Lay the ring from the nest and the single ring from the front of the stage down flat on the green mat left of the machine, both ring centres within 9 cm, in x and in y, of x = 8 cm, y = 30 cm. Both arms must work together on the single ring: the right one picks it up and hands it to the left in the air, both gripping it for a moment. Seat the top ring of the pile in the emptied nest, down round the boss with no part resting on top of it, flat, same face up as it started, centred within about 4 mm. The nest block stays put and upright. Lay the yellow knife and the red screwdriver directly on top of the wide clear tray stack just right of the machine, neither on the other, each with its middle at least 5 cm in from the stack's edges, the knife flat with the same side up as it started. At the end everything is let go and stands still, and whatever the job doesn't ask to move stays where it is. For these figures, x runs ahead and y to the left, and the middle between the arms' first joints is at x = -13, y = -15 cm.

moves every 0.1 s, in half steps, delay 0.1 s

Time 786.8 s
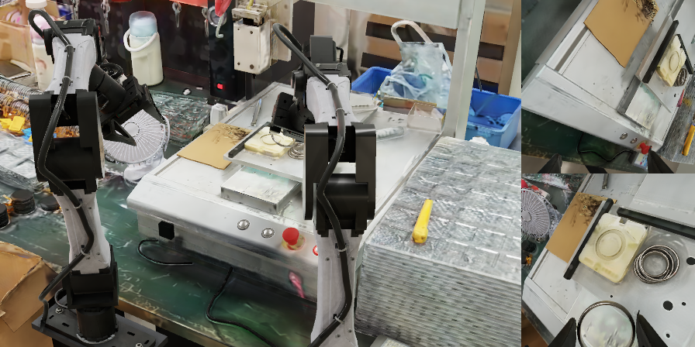C531 R508673571468570564592539504046 L447671571557577528577438513063

R471452465522482552490 L581466488465492448500
R473454464520482553490 L579466487462492448505
R474456462518482553490 L577464488462492448505
R473460460516480553490 L578464489462492448500
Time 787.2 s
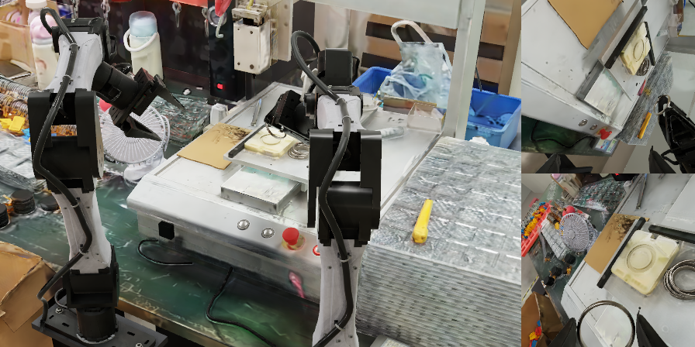C531 R504667571449549571580558518046 L459666569573564522560424524067

R473460460516480553490 L578468485459492447500
R475462459515480551490 L578472476453492448500
R476464458511480553490 L575474471449492448500
R481470458508482550490 L569476469446494451500
